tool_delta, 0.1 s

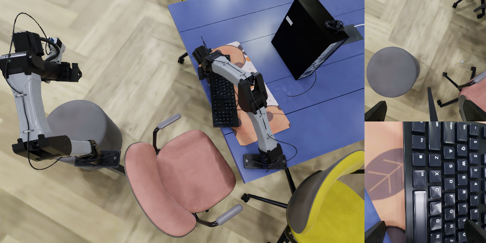R 167 948 653, 27 87 41, 95 -30 0, 92. L -448 675 463, 1 88 47, 100 0 -3, 92. Camera 978, 0 93 36, 100 0 0

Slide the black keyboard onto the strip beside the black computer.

R505534499498498503500 L500500500500500500500
